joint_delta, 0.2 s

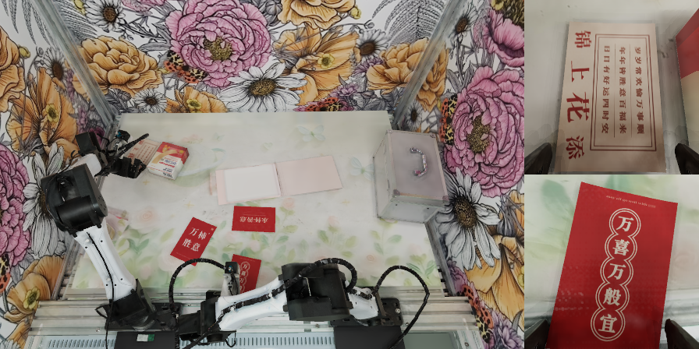R joints 96 124 82 -59 29 101, 49 54 18, 50 -11 -86, -8 -99 8, 95. L joints 24 130 90 -21 26 36, 513 443 29, 58 -23 -78, -34 -94 2, 94. Camera -150 -13 966, 54 -1 -84, -2 -100 0

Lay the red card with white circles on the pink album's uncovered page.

R501484475510487503501 L499439547415499499501
